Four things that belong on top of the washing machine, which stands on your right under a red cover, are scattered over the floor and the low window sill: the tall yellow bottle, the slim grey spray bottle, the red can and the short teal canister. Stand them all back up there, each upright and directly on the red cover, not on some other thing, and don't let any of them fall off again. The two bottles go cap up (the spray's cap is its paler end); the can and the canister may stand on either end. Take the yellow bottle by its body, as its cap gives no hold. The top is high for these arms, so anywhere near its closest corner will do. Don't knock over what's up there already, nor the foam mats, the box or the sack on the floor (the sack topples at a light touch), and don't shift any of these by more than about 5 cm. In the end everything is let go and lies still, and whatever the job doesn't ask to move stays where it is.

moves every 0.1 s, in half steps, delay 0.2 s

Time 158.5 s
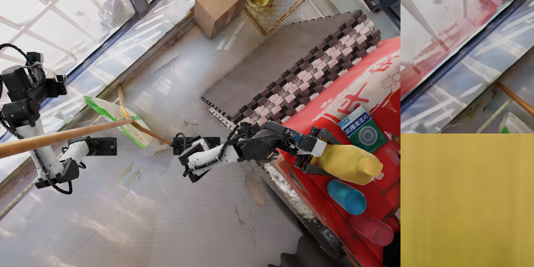C594 R591678221581455463458498409062 L382781279500588548600499501094

R466496474512498495490
R464494470514500494490
R460492468514500494490
R460492468514502494490
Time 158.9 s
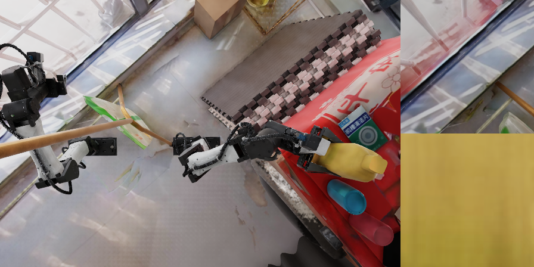C594 R593682221584460464459496409062 L382781279500588548600499501094

R458492467515502492490
R458488467514502491490
R461492466514502494490
R465498468513502496490
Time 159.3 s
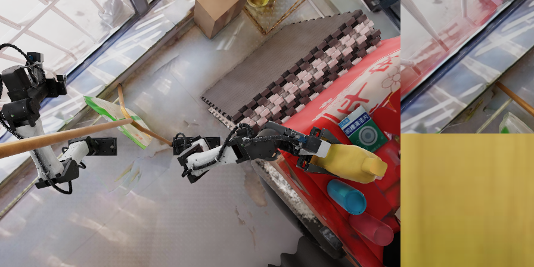C594 R593684220585463463460497409062 L382781279500588548600499501094

R500500500500500500490
R500500500500500500490
hold
hold
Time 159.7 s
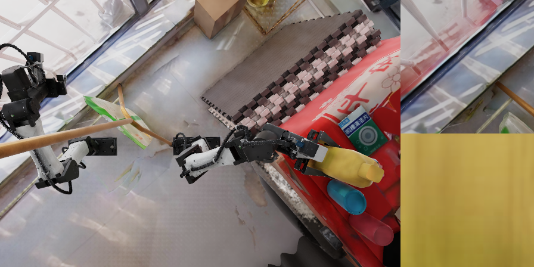C594 R592684219586464463460501408062 L382781279500588548600499501094

R506508501498502504490
R513518505495502509490
R520528506495504513490
R525536508494504517490
R525536508494504517533
R525536508494504517533
R525536508494504517528
R525536508494504517500
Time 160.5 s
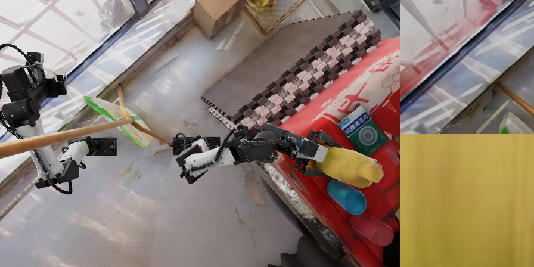C594 R592684219586464463460501408079 L382781279500588548600499501094

R523532507494504515500
R520526506496504512500
R518524505497504510500
R506516510496504507500
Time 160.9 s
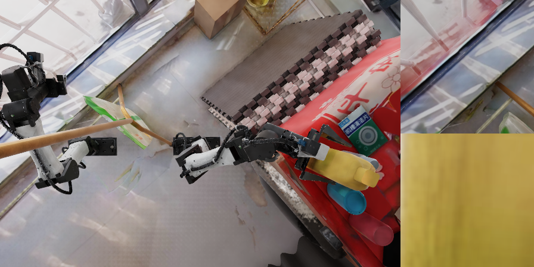C594 R593686219587466463460498408093 L382781279500588548600499501094

R494510515497504505500
R484504519495504504500
R474500520496504503500
R468494515496506498500
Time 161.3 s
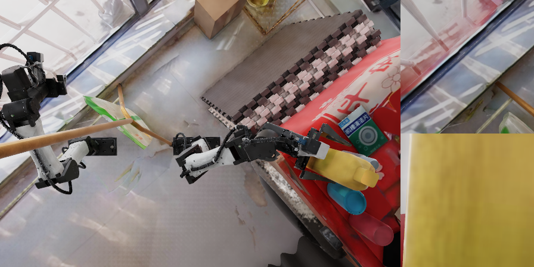C594 R593686220587467464461496408093 L382781279500588548600499501094

R463488515497504496500
R465488516496504495500
R468488515495504497500
R461482518494504495500
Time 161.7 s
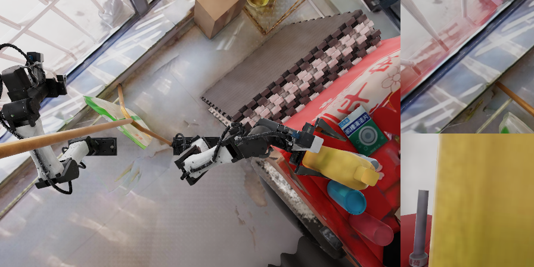C594 R588684223587466464460496408094 L382781279500588548600499501094

R452476518496504491500
R434474520498502490500
R420474515500500491500
R415504503504500500500
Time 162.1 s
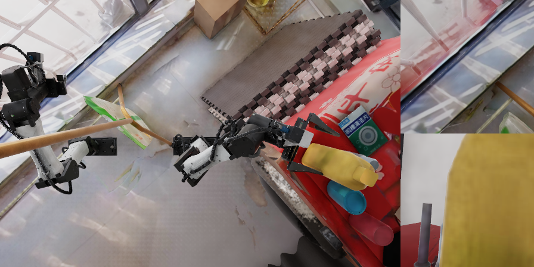C594 R582680227585461465461497408094 L382781279500588548600499501094

R417530486508502511500
R441534474509506514500
R461546466510506519500
R481558472509506522500
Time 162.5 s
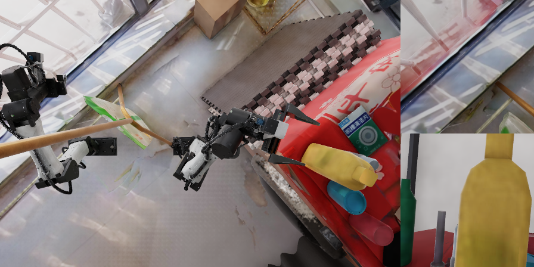C594 R569679232586459471467498406094 L382781279500588548600499501094

R489568490504500527500
R495562497502498526500
R498552504500500522500
R499548506499500520500
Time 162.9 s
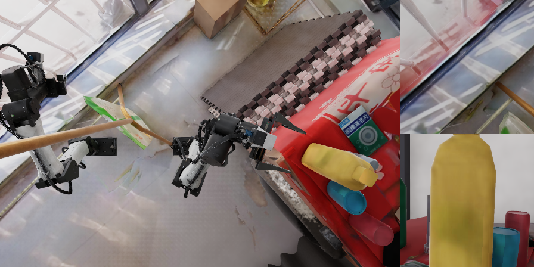C594 R565683227588465467466503406094 L382781279500588548600499501094

R500546509495500518500
R502544510496498516500
R501540507496498516500
R500538504497498514500
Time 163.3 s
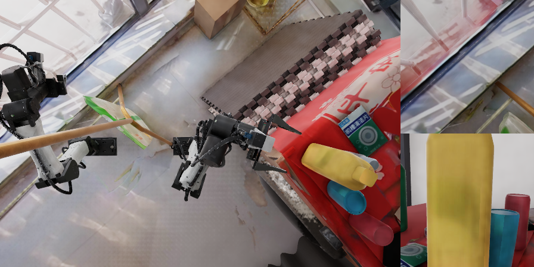C594 R564688226590472467466504406094 L382781279500588548600499501094

R501538507497498514500
R503534513495498513500
R503528515494498511500
R503524515494498508500
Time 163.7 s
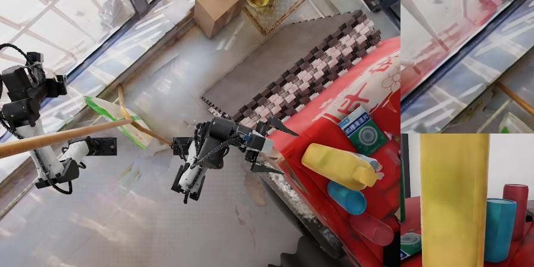C594 R563691225591476467466503406094 L382781279500588548600499501094

R503522515494498508500
R503520515494498508500
R503520513494498508500
R503518513494498508500
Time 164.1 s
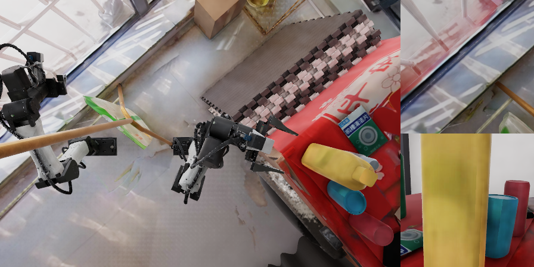C594 R563692225591477467466503406094 L382781279500588548600499501094

R503518513494498508500
R503518513494498508500
R503518513495498506500
R503518513495498506500
R503516511493498505500
R502514510495498506500
R502512510495498506500
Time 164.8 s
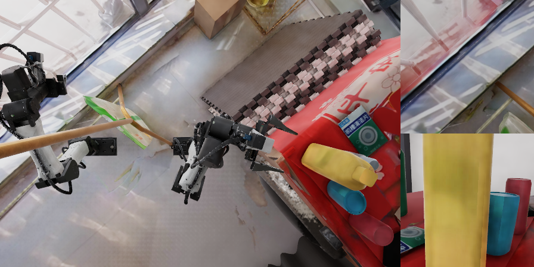C594 R563693226592478467467503406094 L382781279500588548600499501094

R503514511493500505500
R505512512493500505500
R505512512493500505500
R503512511493500505500
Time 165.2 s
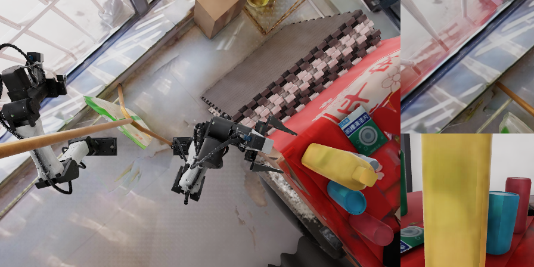C594 R563693225592478467467503406094 L382781279500588548600499501094

R505512512493500505500
R505512512493500505500
R505512512493500505500
R503512511493500505500
R503512511493500505500
R503512511493500505500
R503510511494500503500
R503510511494500503500
R519508532492502507500
R535506554491506509500
R549504570490508511500
R554508578489510512500
R553512572488510514500
R543512556489508512500
R529504526495506509500
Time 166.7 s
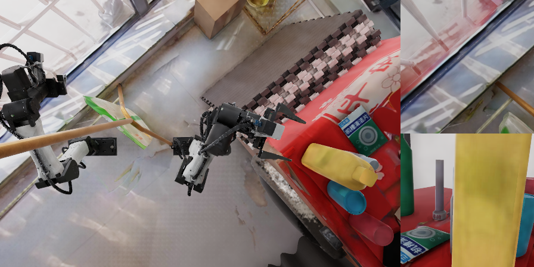C594 R568693233592480465465502406094 L382781279500588548600499501094

R520500510500506504500
R519502512500506504500
R520508522497506505500
R523510525496504507500
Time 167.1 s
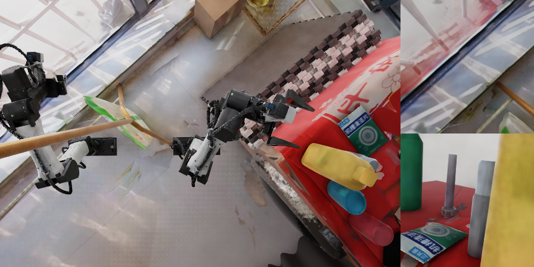C594 R573693240591483463462496408094 L382781279500588548600499501094

R522508523496504507500
R519506516497506505500
R518506514497506505500
R516508513497504505500
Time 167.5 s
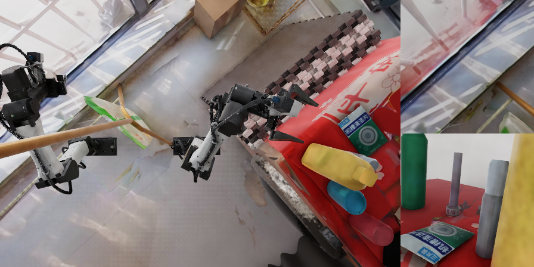C594 R575694243591484463461495408094 L382781279500588548600499501094

R513506509498504504500
R510506503
R508506502
R509506505
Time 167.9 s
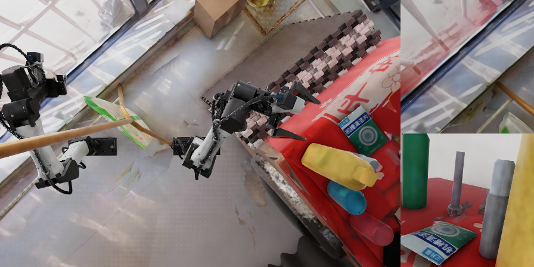C594 R577694245591484462461494408094 L382781279500588548600499501094

R509506505
R507506504
R507506504
R507506504
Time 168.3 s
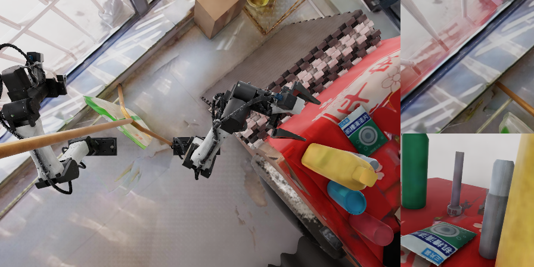C594 R577694245591484462461494408094 L382781279500588548600499501094

R509506505
R509506505
R509506505
R507506504
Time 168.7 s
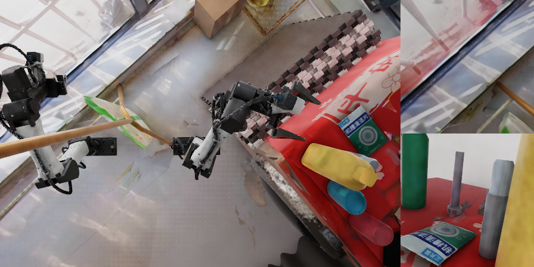C594 R577694245591484462461494408094 L382781279500588548600499501094

R507506504
R509506505
R509506505
R507506504
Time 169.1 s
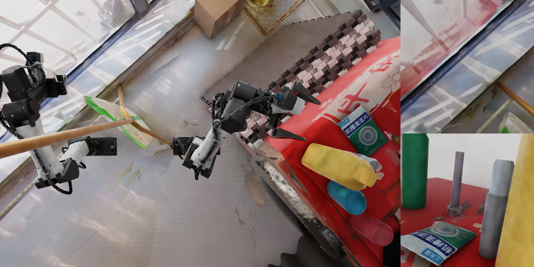C594 R577694245591484462461494408094 L382781279500588548600499501094

R509506505
R507506504
R507506504
R509506505
R509506505
R507506504
R509506505
R507506504
R509506505
R507506504
R507506504
R507506504
R509506505
R509506505
R507506504
R507506504
R507506504
R509506505
done
